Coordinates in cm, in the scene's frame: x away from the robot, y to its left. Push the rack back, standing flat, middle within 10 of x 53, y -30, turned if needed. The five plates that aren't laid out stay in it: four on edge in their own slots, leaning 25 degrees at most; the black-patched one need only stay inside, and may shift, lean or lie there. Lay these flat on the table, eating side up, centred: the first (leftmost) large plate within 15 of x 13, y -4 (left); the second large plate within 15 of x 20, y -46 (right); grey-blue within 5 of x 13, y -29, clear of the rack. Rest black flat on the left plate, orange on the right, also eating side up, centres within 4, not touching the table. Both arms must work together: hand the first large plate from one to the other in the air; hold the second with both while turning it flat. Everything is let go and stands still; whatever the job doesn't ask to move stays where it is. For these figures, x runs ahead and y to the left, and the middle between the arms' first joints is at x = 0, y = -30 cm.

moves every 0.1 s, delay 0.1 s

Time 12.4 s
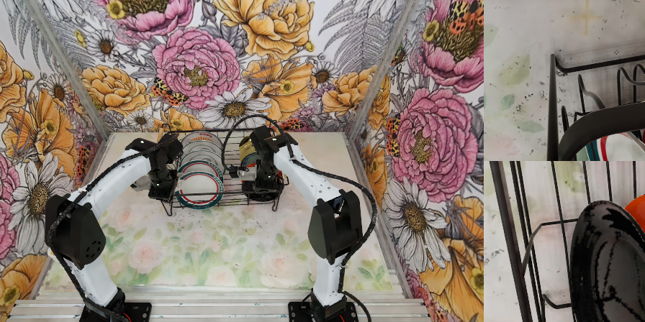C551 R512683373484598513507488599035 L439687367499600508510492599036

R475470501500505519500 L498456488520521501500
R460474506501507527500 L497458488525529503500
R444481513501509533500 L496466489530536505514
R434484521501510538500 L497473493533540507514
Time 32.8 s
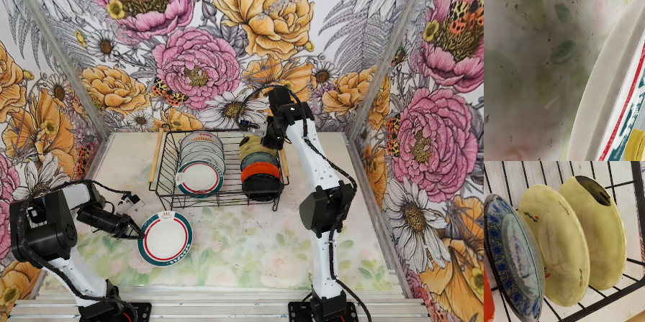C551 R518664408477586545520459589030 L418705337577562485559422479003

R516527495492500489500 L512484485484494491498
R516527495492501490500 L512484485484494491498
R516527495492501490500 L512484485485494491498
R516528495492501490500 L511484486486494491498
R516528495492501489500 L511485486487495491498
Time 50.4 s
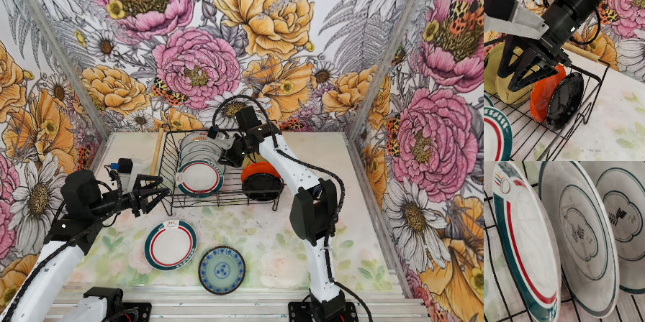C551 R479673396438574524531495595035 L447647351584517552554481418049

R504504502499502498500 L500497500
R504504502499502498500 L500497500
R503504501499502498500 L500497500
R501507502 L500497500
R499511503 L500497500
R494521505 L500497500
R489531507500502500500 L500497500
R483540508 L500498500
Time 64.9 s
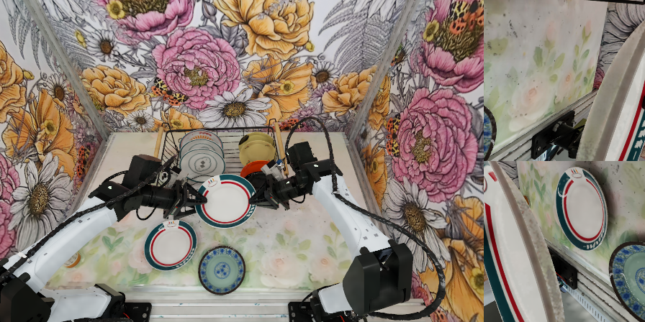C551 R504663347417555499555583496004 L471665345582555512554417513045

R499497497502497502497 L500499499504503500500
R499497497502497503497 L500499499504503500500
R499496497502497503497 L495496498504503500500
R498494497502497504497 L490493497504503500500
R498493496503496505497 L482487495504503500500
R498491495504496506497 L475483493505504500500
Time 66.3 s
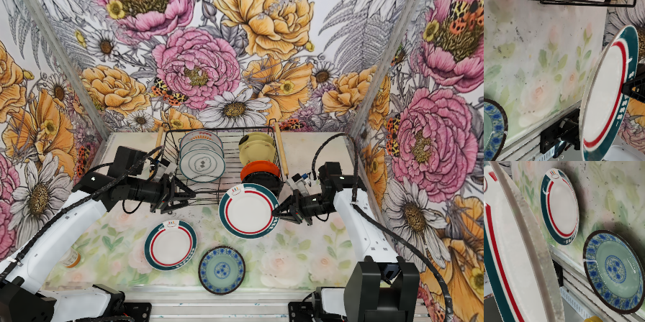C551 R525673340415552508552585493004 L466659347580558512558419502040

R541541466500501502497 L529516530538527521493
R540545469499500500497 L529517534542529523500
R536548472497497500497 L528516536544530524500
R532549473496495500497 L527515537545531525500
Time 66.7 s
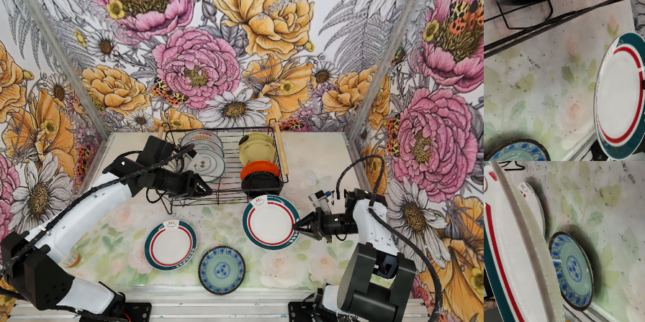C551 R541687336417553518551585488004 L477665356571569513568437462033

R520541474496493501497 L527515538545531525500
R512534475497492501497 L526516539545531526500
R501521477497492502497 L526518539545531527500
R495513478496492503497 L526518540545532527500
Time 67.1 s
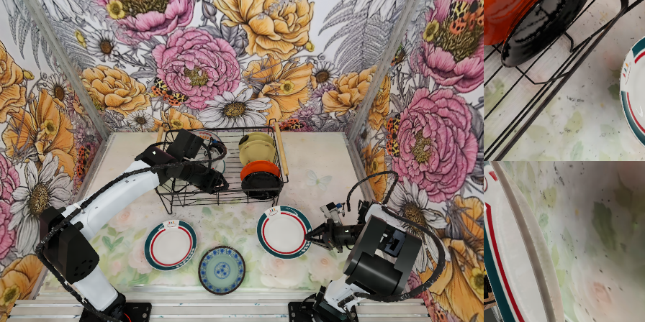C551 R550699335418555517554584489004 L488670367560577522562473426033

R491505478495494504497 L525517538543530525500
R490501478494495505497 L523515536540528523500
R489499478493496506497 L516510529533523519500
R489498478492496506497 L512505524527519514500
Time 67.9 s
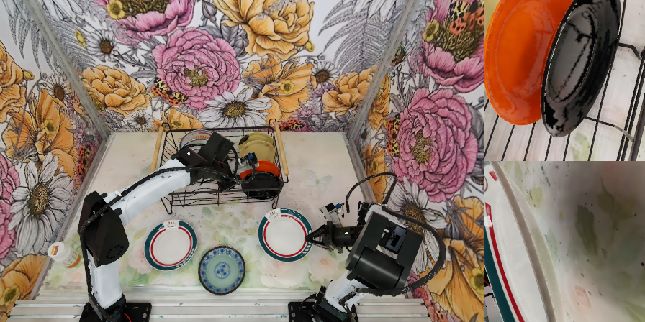C551 R550701335419556517556583493004 L497678379548579539534524409033

R488498477491496507497 L503497505506505502500
R488497477491496507497 L503497505506505502500
R488497477491496506497 L503497504505505501500
R488497477491497506497 L502498504505505502500
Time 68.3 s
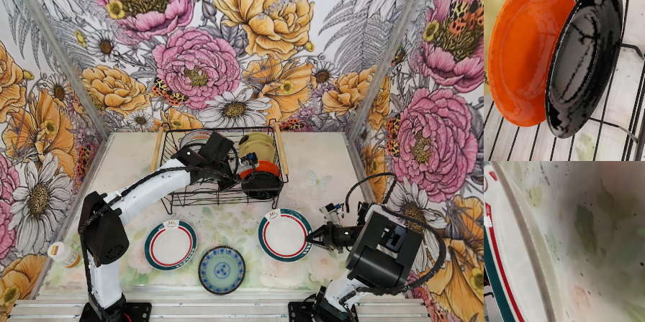C551 R550701335419556517556583493004 L497678379548579539533525409033

R488497477491497506497 L502499504505504502500
R488497477491497507497 L502499504505504502500
R488496477491497507497 L502499503505504502500
R488496477491497507497 L502499503504504501500
R488496477491496507497 L502499503504505501500
R488496477491496506497 L502499503504505501500
R488496477491496507497 L503499503504505501500
R488496477491497507497 L503499503504505501500
R488496477491497507497 L503499503504505501500
R488496477491497507497 L502499503504505501500
R487496477491496507497 L503499503504505501500
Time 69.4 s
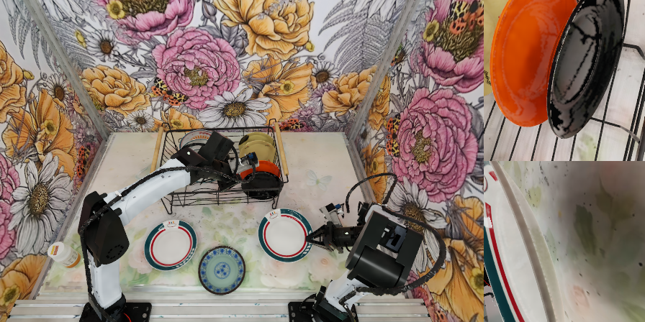C551 R551702335419556517556583493004 L497678380548578540532526409033

R487496477491496507497 L502499503504504501500
R488496479491497506497 L502499502503503501500
R489495480491497506497 L502499502503503501500
R489495480491497506497 L502499502503503501500
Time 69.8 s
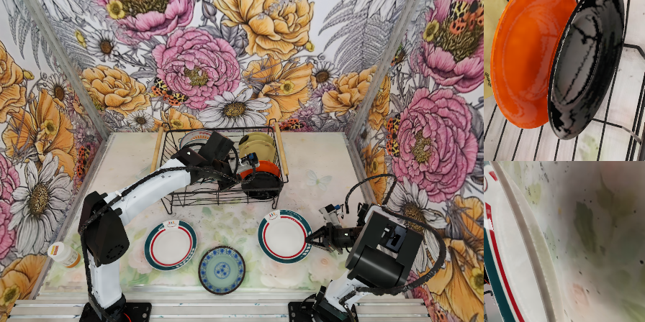C551 R550702334419556516556583494004 L497678380548578540531527409033

R489495480491497506497 L502499502503503501500
R489494481491498506497 L502499502503503501500
R489497481491498506497 L504500504504503501500
R489500481491498506497 L506501507504503500500
R490508481491497506497 L511506512504503500500
R491516482492497505497 L515511517504504500500
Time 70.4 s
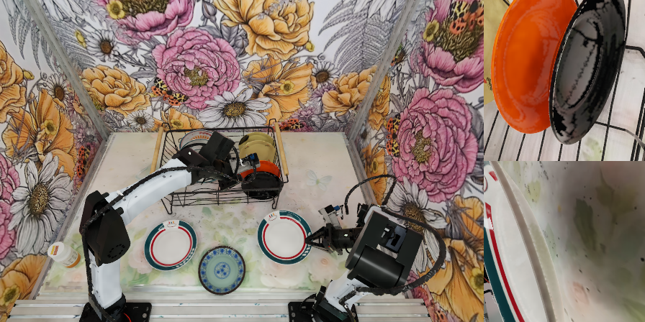C551 R550703334418555515555583493004 L498678381549577540529529409033

R492525483492497504497 L520517521504504500500
R492529484494497503497 L522522522504503500500
R494528485495497502497 L521522519503502499500
R495526486495496501497 L519520515503502499500
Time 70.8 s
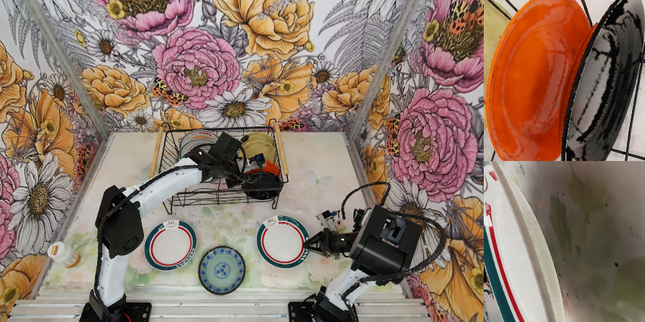C551 R549712333418555514554584491004 L505687388549577541527531409033

R496521486496496500497 L515512511503501499500
R496518486496496499497 L511505509503501499500
R495513484495496500497 L507500506503501499500
R495511483495495500497 L504498504
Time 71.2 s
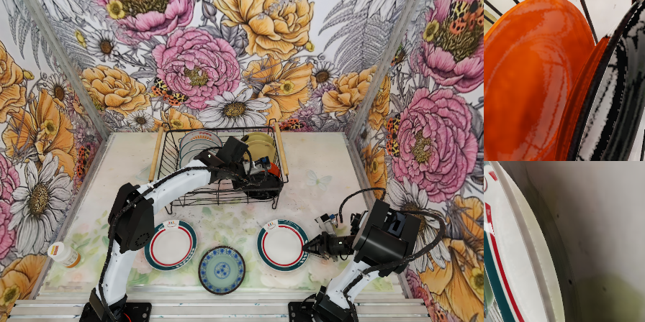C551 R550717333419556514556583492004 L508691390550577541527531409033

R496511484495495499497 L502498503502500499468
R496510484496495499497 L501499502501500500468
R496508484496495498527 L502496502502500499487
R495507484496495498527 L503494500502502499500
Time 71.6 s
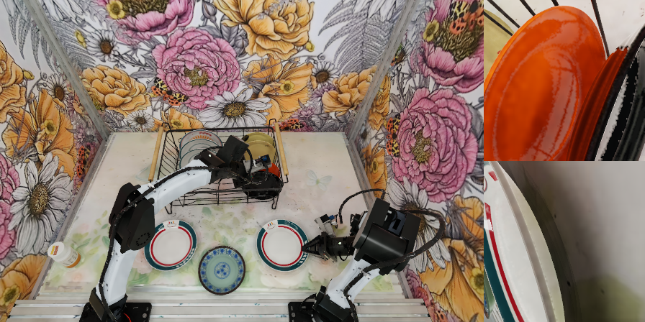C551 R550718333418556515555583492010 L508690391550576543528532410005

R493504484495495498520 L503483502503502497500
R496507483496493495500 L504471504505503495500
R500505483496493495500 L499454506506503494496
R503503482495493495500 L494438508507503493496
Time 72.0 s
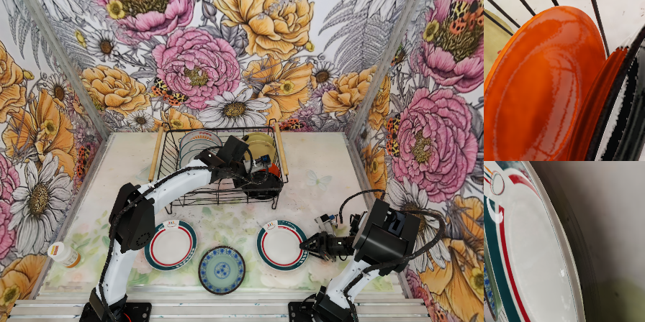C551 R549716334417554516553584492029 L508690391549576543528533410005

R512500481495494496500 L486423506506503491496
R520497480495493496500 L479421498503503489497
R525495479495493497500 L474414491502502484497
R520493476493492500500 L468407485502501480497
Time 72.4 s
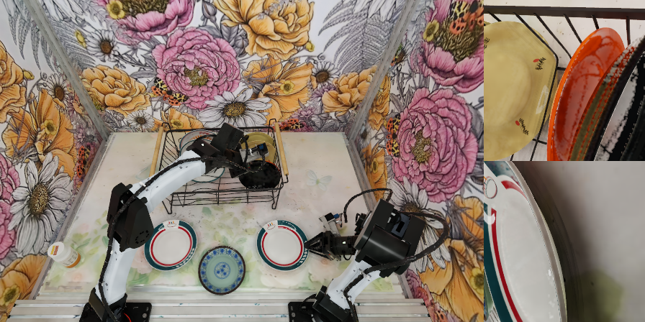C551 R557716335421558519558581494029 L504675395553572544529534410004

R508493473491491502500 L462407478498499477497
R500493473490491504500 L458415473493497475497
R491490476492490503500 L452441465484495479497
R486487480494490503500 L448466459476494482497
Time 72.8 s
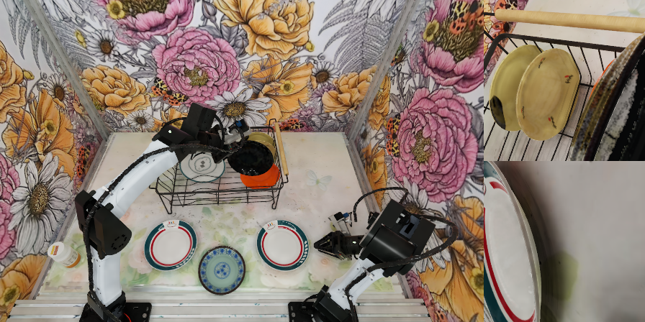C551 R562715334422560517560580495029 L491650392564561547540525412004

R478476488500485499500 L445492455469494486497
R472465496506481495500 L442508452466494489497
R465454504513475491500 L442518449465494490497
R462449508515473490500 L444523447466495490497
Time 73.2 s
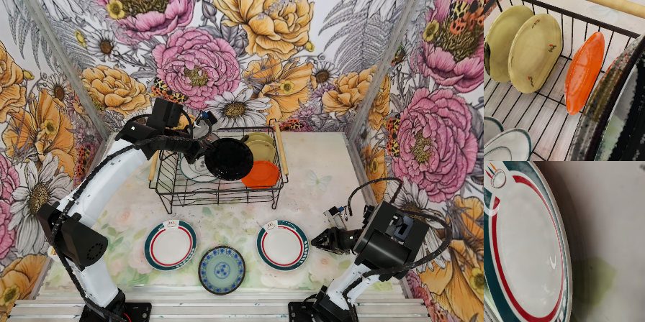C551 R555706338426566512567572519029 L469652381565568534552493415004

R459450510515474490500 L447525444467496489497
R459452511514475489500 L450526444469496488497
R460455512513476487500 L454527442470496486497
R462457514513477485500 L457527441472495485497
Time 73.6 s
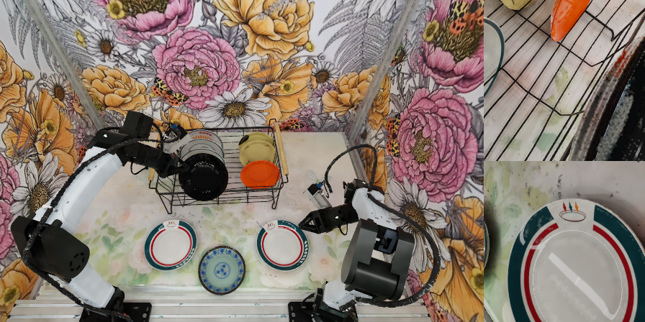C551 R543691347431572509565556551029 L452662371565573521560468426004

R466462517513479482500 L460527439474495483497
R470466519514480479500 L462526439477494482497
R475471524515481477500 L465526438479492481497
R478476529516481474500 L468527438480491480497
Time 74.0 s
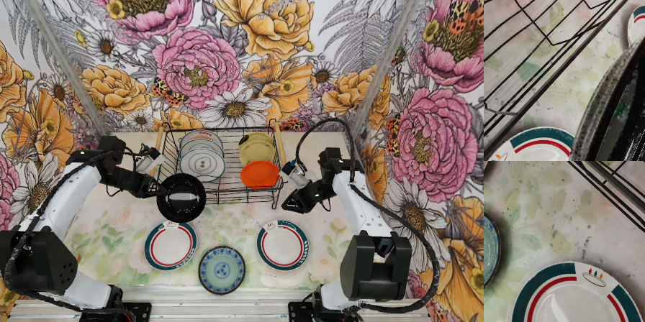C551 R528675356440579511555531578029 L435675357570571513564447445004

R484487537516482471500 L473529442479491482497
R489493541517482469500 L476531446477491483497
R495498548519481467500 L484535458473496487497
R500501552520481465500 L491540466468499489497
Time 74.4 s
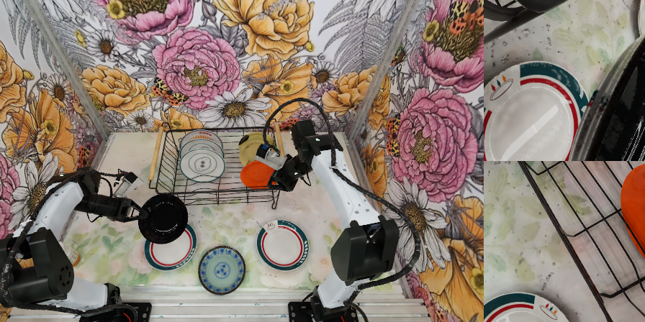C551 R518667371455587518541503591029 L422687344574567509566433465004

R503506554519480463500 L500541476468504491497
R506509554519481462500 L504538479469506495497
R509511548516483464500 L507525481477505496497
R512511542514485466500 L507514484484503497497
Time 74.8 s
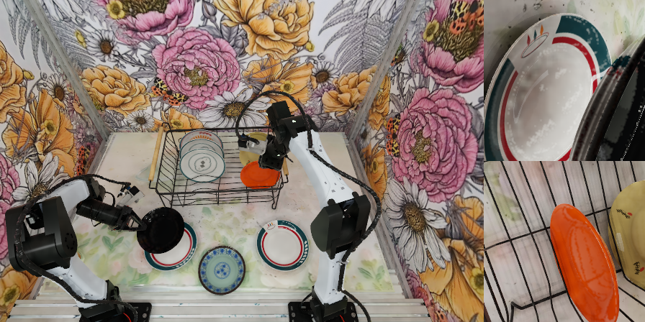C551 R514667390475592531520474594029 L420703342575565488562424482004

R515508525508490474500 L506501487490501497497
R516506511504494480500 L506495487491499496497
R516505500501497486500 L507493486491499495497
R513504497500498489500 L507492485490499495497
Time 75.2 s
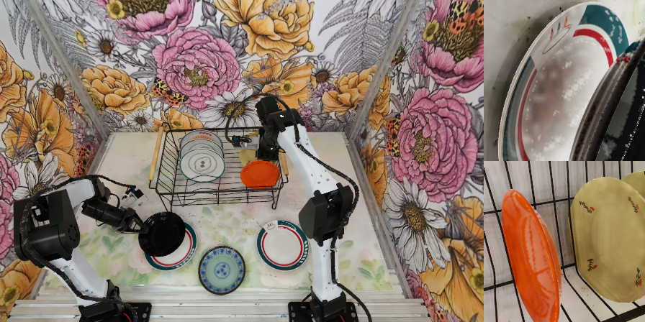C551 R515669396486592536508465593029 L420705342574566487563425481004

R511504497500499491500 L508492485490499495497
R510504497500499491500 L508491485490499495497
R510504497500500491500 L508491485490499495497
R509504497500500492500 L508491485490499495497
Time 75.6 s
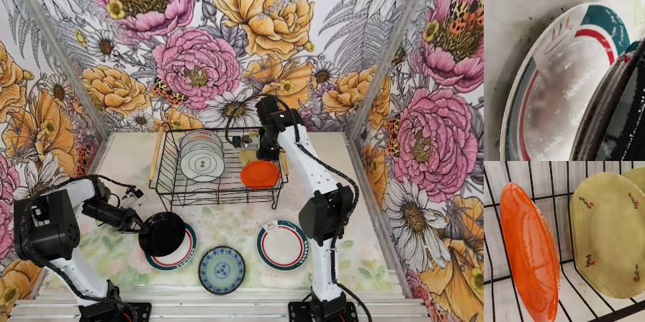C551 R515669397487592536507465593029 L420706343574566487563425481004

R509504497499500492500 L508491484490498495497
R509504497499500492500 L508491484490498494497
R509504497499499492500 L508491484490498494497
R508504497500499492500 L508491484490499494497
R508503498500500492500 L508491484490498494497
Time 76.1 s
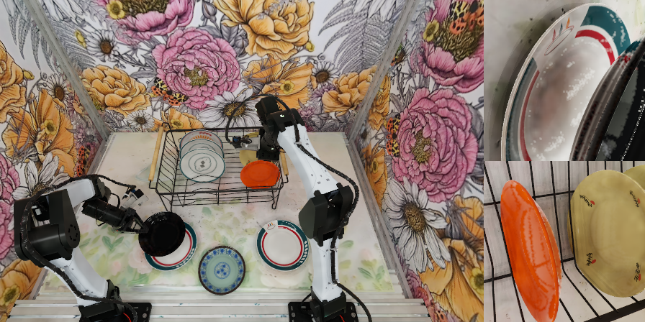C551 R516669396487592536507465593029 L420706343574566486564425481004

R508503498500500492500 L508491484490498494497
R508503498500500493500 L508491484490498494497
R508503498500500493500 L508491484490499494497
R508503498500500493500 L508491484490499494497
R508503498500500493500 L508491484490499494497
R508504498500499493500 L508490484490498495497
R508503498500499493500 L508490484490499495497
R507503497500500493500 L507491485491499495497
R507503497499500494500 L507491485491499495497
R506503497499500494500 L507491486491499495497
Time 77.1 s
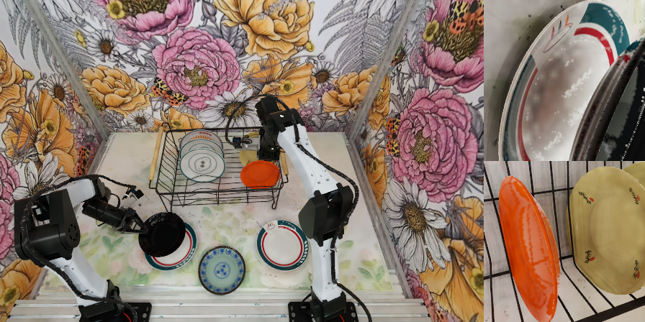C551 R516669397489592536507464593029 L420706342574566486563425482004

R506503497499500494500 L507491486492499495497
R506503498500500494500 L507491486492499495497
R506503498500500495500 L507491486492499495497
R506503498500500495500 L507491486492499495497
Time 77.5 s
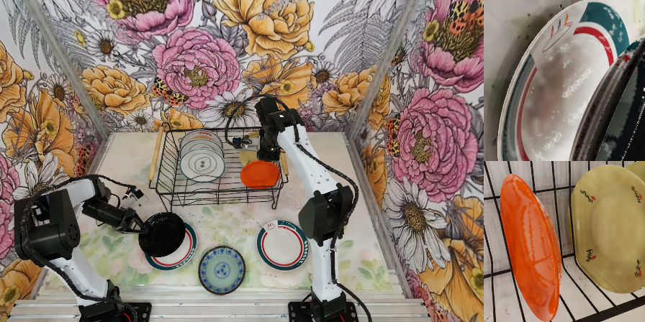C551 R516669396489593536506465593029 L420705342574566486563425482004

R505506500500500495500 L507494486492499495497
R505510501500500495500 L508497486492499495497
R504521504499500495500 L509505487492499495497
R504530508499499495500 L509513488493499495497
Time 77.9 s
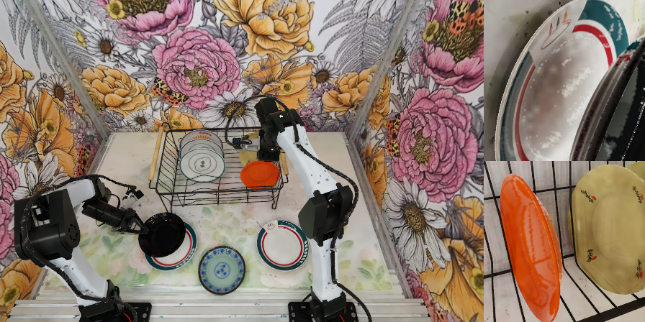C551 R516671396489593535506466594029 L420706341574565484563424483004

R503535512500499495500 L510522490494498496497
R502537515501499495500 L510527494496498496497
R502535516502500496500 L509527496497498497497
R502533516502500496500 L508526498498498497497
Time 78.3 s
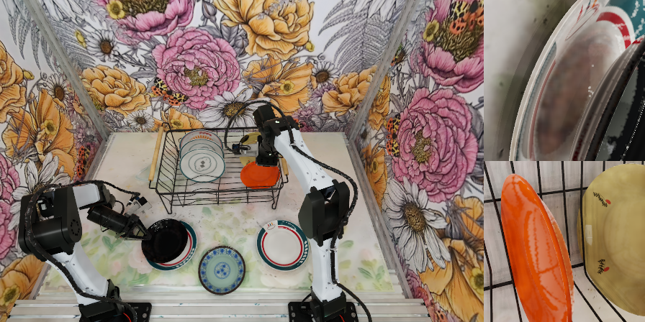C551 R516681398490594534505467594029 L422714339575564481562423486004

R503526513502500496500 L507519499499498497497
R504520511502500496500 L507514498499498497497
R505514508501500496470 L505510498
R506511505500500495470 L503510497
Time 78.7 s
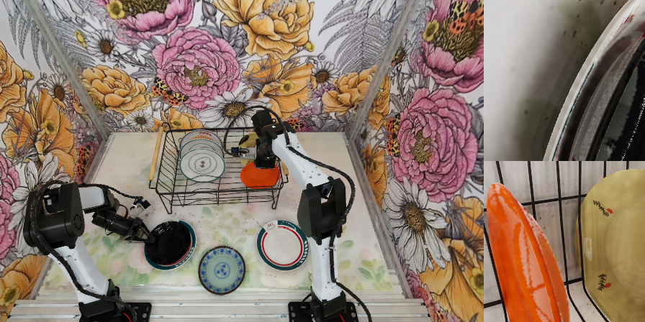C551 R515685401489593535505465594012 L423717339577561483560421487004

R506511503499500495488 L502508496499500500519
R506511501499501496500 L503506496499500501519
R506508503499502497500 L503505496499500501515
R505505503500502498500 L501506495499501503500
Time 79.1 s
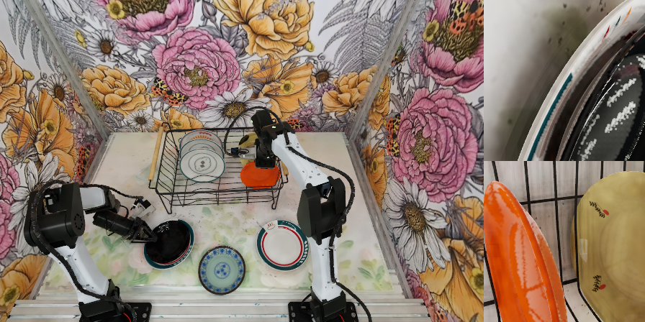C551 R515685401490593536503464593004 L425716339579559483558419489021

R504495505501503501497 L496504496499502504500
R503485507502503504497 L492502496500502504500
R499470508503504512497 L484496498500502504500
R496455510503505521497 L476491499500502504500
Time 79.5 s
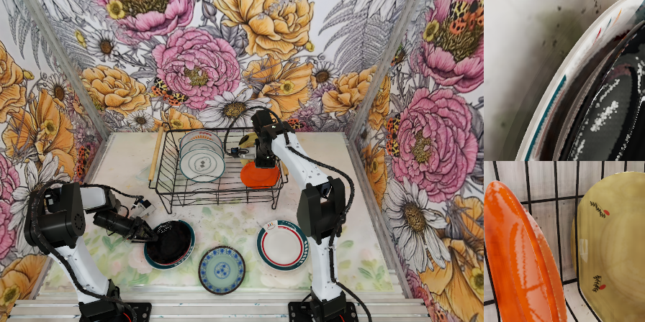C551 R515685402490593535502465594004 L425716339580558483557418489021

R493438511503507532497 L470487501501502505500
R492430507502507539497 L469485500501503505500
R493434496498507540497 L476481496503504506500
R494434486495506541497 L483477495505504506500
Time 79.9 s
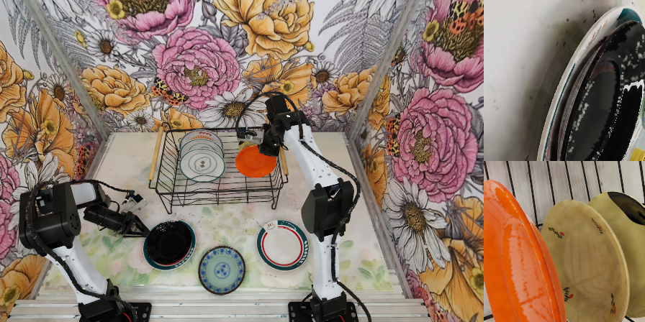C551 R514670407463584539522467592004 L416712344578562488560421485021

R498428474492508540497 L491473492507504506540
R503422465491510538497 L494470494509503506540
R510433451485513533497 L495476495507502506530
R515450440478514529497 L496482494504501504510
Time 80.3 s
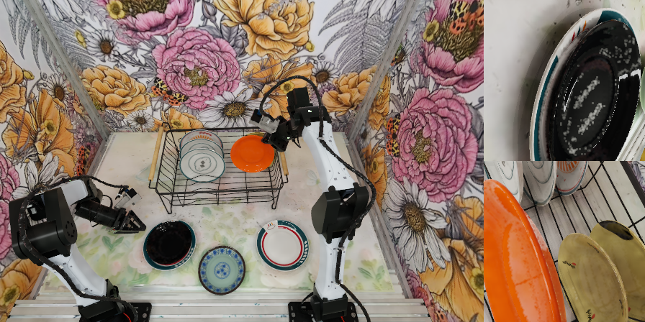C551 R517653401441571538541486590004 L414705345574567493564427476065

R519481433471514522497 L497490494501501503505
R522503432466514517497 L497494493
R523522434465514512497 L497495493
R523529435466513509497 L497495493
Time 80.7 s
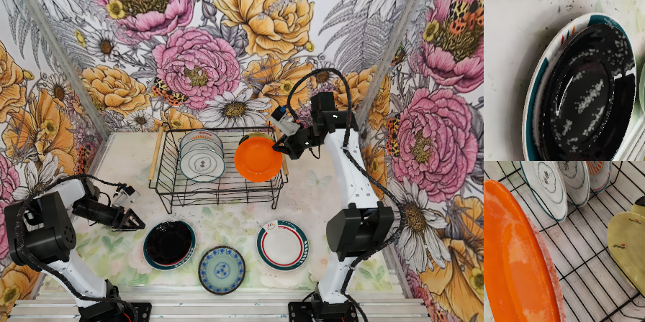C551 R525652383434570528555519581004 L414703345574567494564428475070

R522533436468513508497 L497495493
R522532437470513508497 L497495493
R520533438471514509497 L497495493
R519534440472515510497 L498495494
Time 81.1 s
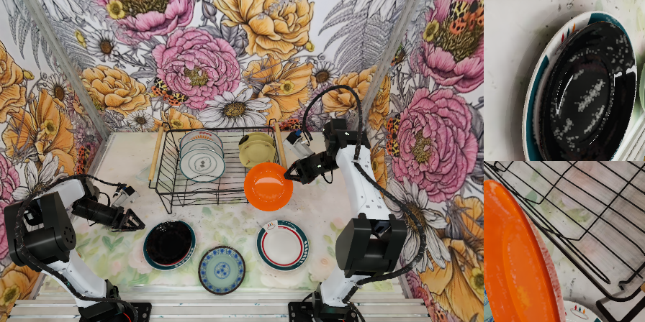C551 R534665365434573515565546561004 L414703344573568494565428475070

R517536441473516512497 L499497496
R515536442474518514497 L500499498
R513538444474520516497
R511538446474521517497
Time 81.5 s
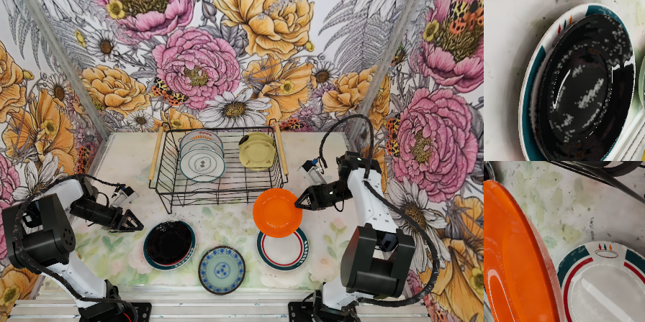C551 R542681348429570509569565532004 L414702343572569493565429475070

R509539452476520517497
R508540456478518516497
R505536466484513513497
R502533473487509511497
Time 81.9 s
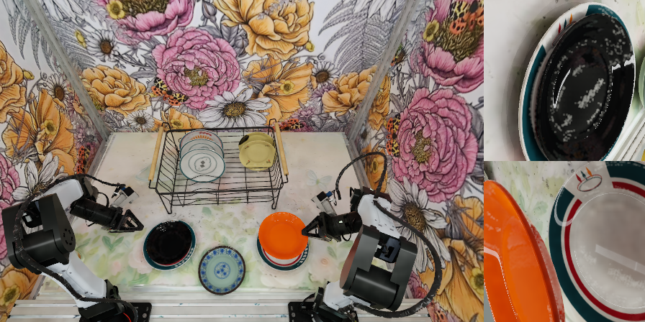C551 R547696334423563509563578499004 L414702343572569493565429475070

R499522483493504508497
R497514488496501506497
R495505492498500504497
R494501492498499504497
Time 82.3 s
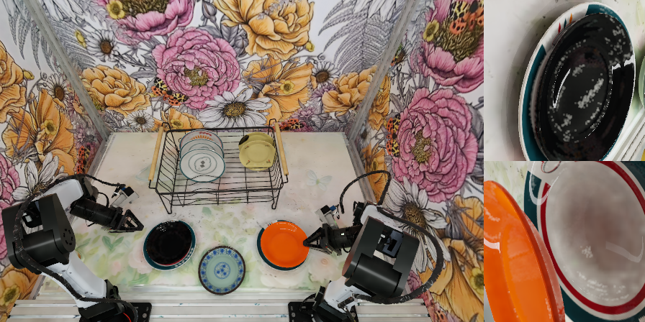C551 R548702332421561510560579494004 L414702343572569493565429475070

R493499490497500505497
R493497490496500505497
R492497489495500506497
R492497489495500506497
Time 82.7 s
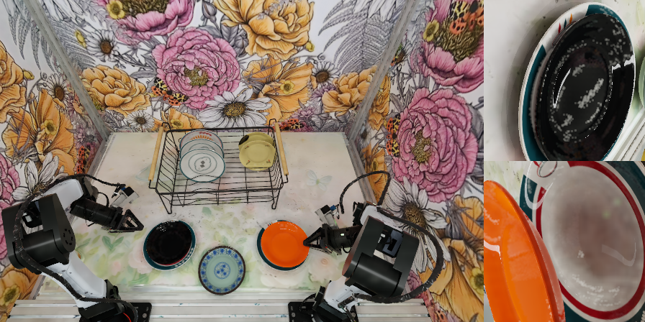C551 R548703332422561511561579495004 L413702343572569493565429475070

R492497489495500506497
R492497489495500506497
R492496489495500506497
R492496489495500506497
R493496490495500505497
R493495491496500505497
R493495491496500505497
R493496491496500505497
R493495491495500505497
R493495491495500505497
R493495491495500505497
R493495491495500505497
R493495491495500505497
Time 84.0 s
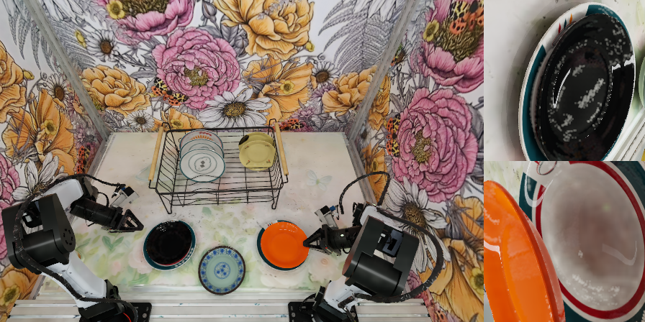C551 R548703332421561510560579494004 L413702343572569493565429475070

R494496492496500505497
R495496493497500504497
R497497496498500503497
R498498498
